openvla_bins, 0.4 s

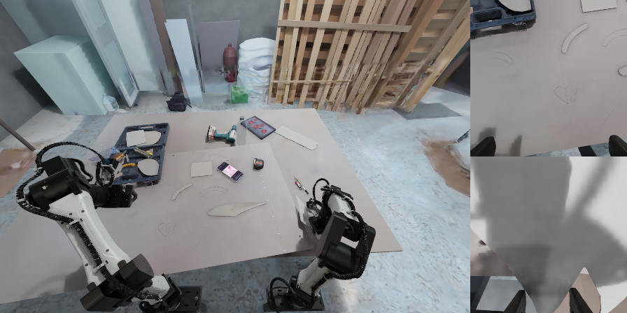R 374 341 795, 4 80 60, 98 -16 15, 37. L -390 136 604, 0 24 97, 100 1 0, 94. Camera 872, 0 -68 -74

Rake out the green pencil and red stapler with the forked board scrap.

88 119 134 132 136 137 0 128 128 128 128 128 128 255
